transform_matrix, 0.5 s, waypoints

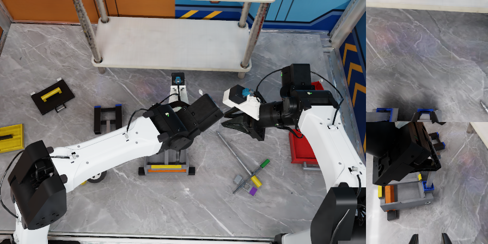R 312 -158 176, 15 80 -58, 98 -18 0, 23. L 344 -36 140, 67 3 -74, 5 -100 0, 10. Camera -43 -40 890, 43 -1 -90, 2 -100 2
right matrix: 0.105 0.983 0.149 0.312 0.567 -0.182 0.803 -0.158 0.817 0.000 -0.577 0.176; gripper: 0.023
left matrix: 0.744 0.049 0.666 0.344 0.038 -0.999 0.032 -0.036 0.667 0.002 -0.745 0.140; gripper: 0.010

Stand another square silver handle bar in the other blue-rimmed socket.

right matrix: 0.104 0.983 0.149 0.312 0.565 -0.181 0.805 -0.158 0.818 0.000 -0.575 0.176; gripper: 0.024
left matrix: 0.747 0.048 0.663 0.341 0.029 -0.999 0.039 -0.035 0.664 -0.010 -0.747 0.126; gripper: 0.000
